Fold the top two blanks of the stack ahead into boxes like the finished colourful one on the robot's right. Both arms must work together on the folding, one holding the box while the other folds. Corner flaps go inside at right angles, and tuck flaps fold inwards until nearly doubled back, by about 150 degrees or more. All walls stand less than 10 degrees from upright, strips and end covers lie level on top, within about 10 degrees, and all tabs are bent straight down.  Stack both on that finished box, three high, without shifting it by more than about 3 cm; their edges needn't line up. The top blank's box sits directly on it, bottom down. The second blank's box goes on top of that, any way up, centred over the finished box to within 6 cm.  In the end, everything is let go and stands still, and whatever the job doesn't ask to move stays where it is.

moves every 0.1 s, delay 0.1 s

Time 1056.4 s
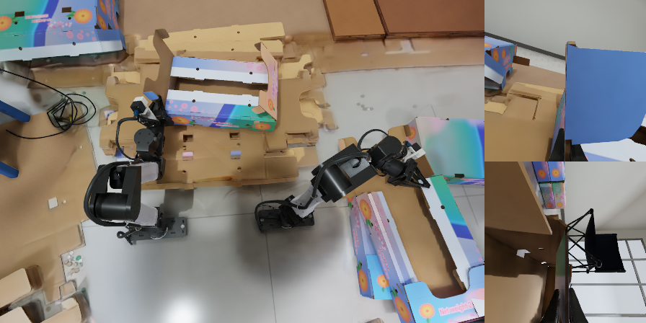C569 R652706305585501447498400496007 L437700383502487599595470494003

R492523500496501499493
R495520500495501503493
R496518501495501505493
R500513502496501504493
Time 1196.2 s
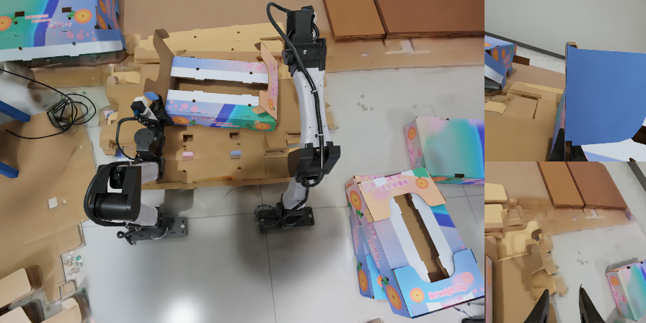C569 R561666403550557565585454474027 L437700383502487599595470494003

R470514509497495494506
R467515510498495494506
R459518510498493493500
R469515508497495494500
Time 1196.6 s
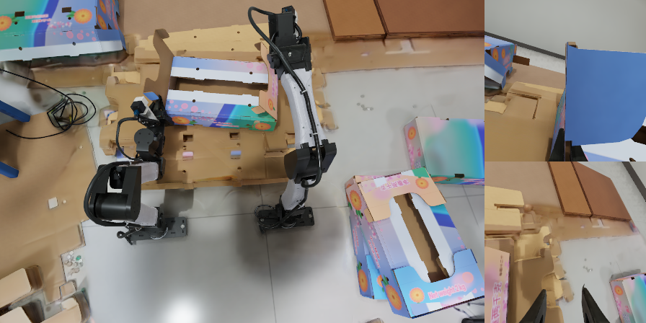C569 R550667406546554570585451481033 L437700383502487599595470494003

R471517504497496494500
R468519503498496494500
R459524501498494493500
R469518500499496494500
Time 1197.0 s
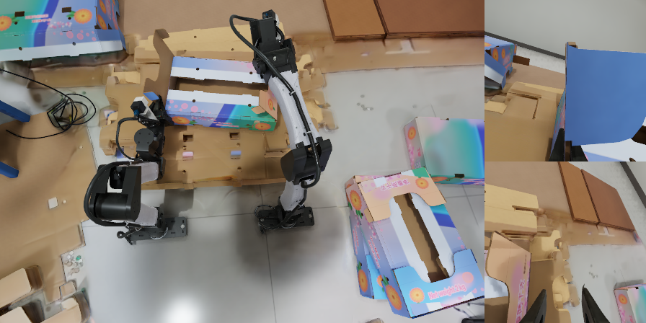C569 R538670407542552574585448489033 L437700383502487599595470494003

R472515498500496494500
R471512497501496495500
R467513495500495495500
R471509494501496495500
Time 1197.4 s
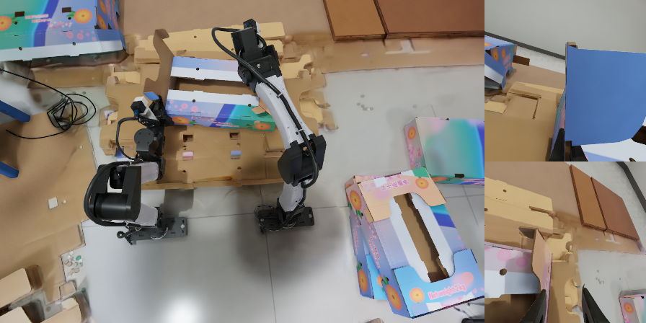C569 R527676407538551577584445495033 L437700383502487599595470494003

R486511500501499496500
R498513504500501496500
R505513506500502497500
R504511504500502497500
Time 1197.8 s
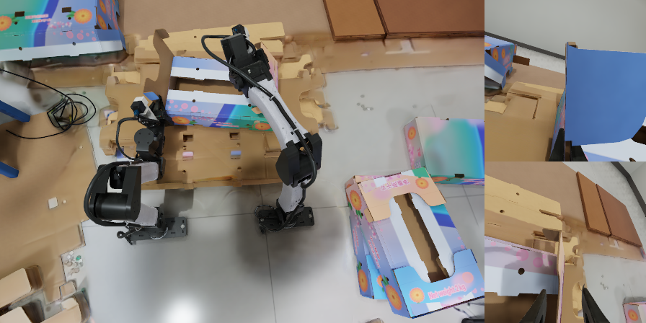C569 R521679407535550579583444498033 L437700383502487599595470494003

R504512504499502497500
R505511504499502497500
R506511505499502498500
R506513505498502498500
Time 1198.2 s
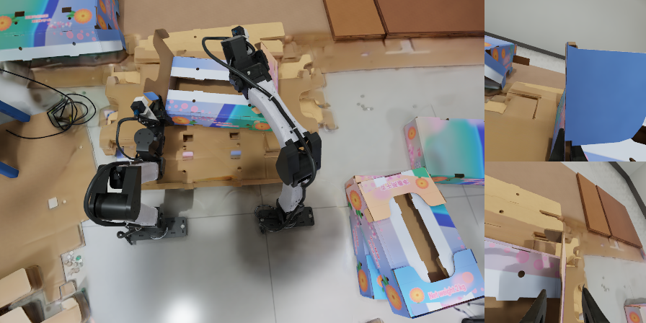C569 R521681408535549580583444498033 L437700383502487599595470494003

R505513506498502498500
R503514507
R501514505498501498500
R500515504497500498500
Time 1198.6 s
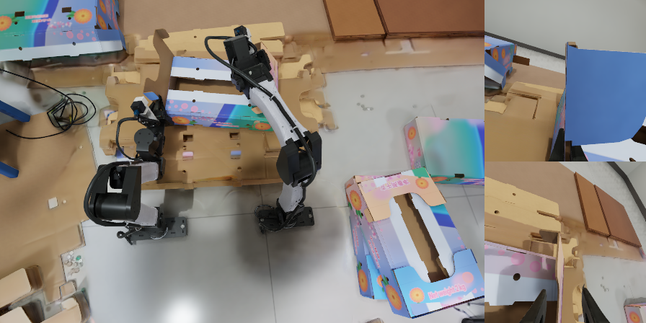C569 R523682409536548580583444496033 L437700383502487599595470494003

R500515503497500498500
R500512503498501498500
R500511503498501498500
R500510503498501498500
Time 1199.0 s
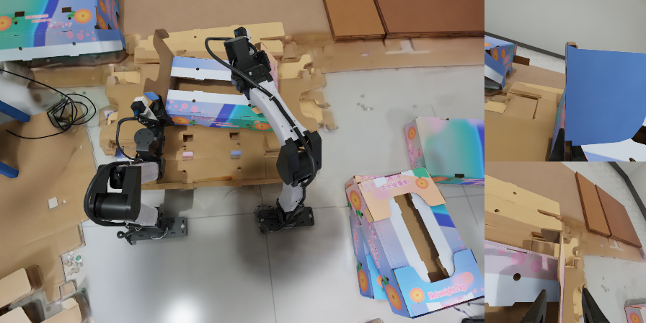C569 R523683410536548580582443497033 L437700383502487599595470494003

R500510503498501498500
R501510503498501498500
R501508502
R501503501
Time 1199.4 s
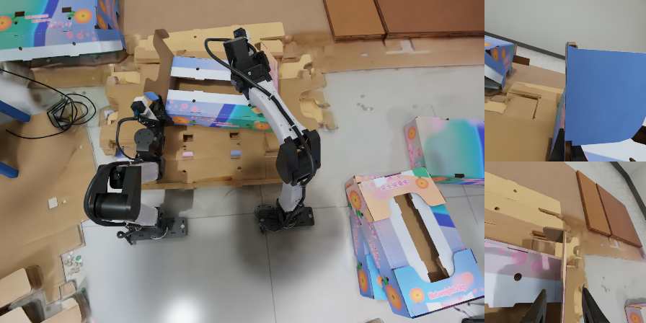C569 R523685410537549579582443498033 L437700383502487599595470494003

hold
hold
hold
hold
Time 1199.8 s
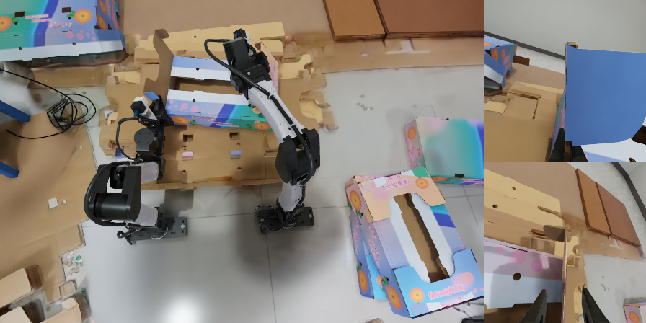C569 R523686410538549579581442497033 L437700383502487599595470494003

hold
R503502506
R506505512
R509508516500500501500
R508510517
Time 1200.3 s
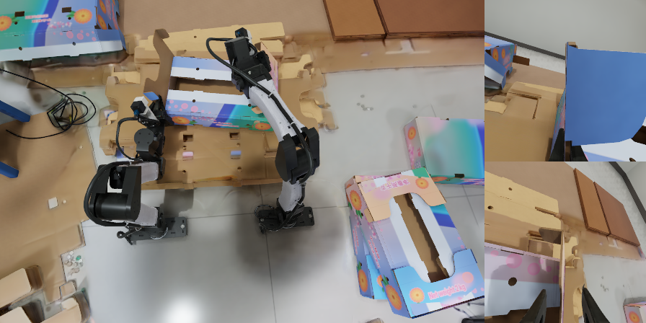C569 R525686413539548578581442496033 L437700383502487599595470494003

R505509517499499502495
R504508517499498502495
R503506519501498503489
R503502520502497503492
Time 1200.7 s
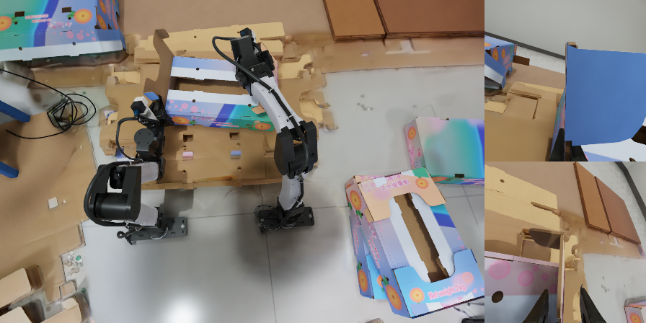C569 R529692418541550576581441496027 L437700383502487599595470494003

R500497514502497503500
R497494508501497502500
R494491504502497502492
R494490503503498503492
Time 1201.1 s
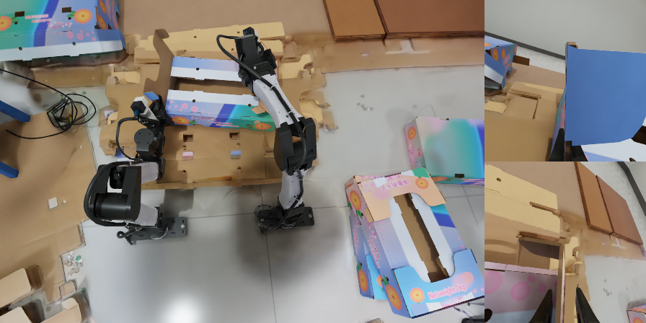C569 R530694421540550576581441496019 L437700383502487599595470494003

R494491503502498502500
R494491503502498503500
R495492502502498502500
R496497501
